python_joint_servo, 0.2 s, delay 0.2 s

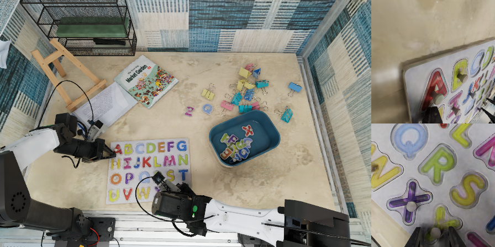R joints 78 91 43 -15 16 28, 114 17 21, 34 36 -87, 72 -69 0, 28. L joints 11 97 47 -45 39 9, 249 244 18, 3 -64 -77, 6 -77 64, 0. Camera 47 -41 791, 40 2 -92, 2 -100 -1
right.servo_j([1.359, 1.593, 0.742, -0.258, 0.281, 0.483])
right.gripper.move(0.028)
left.servo_j([0.183, 1.689, 0.812, -0.790, 0.674, 0.155])
left.gripper.move(0.000)

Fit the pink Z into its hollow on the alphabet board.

right.servo_j([1.362, 1.515, 0.823, -0.422, 0.284, 0.486])
left.servo_j([0.181, 1.708, 0.798, -0.776, 0.615, 0.152])
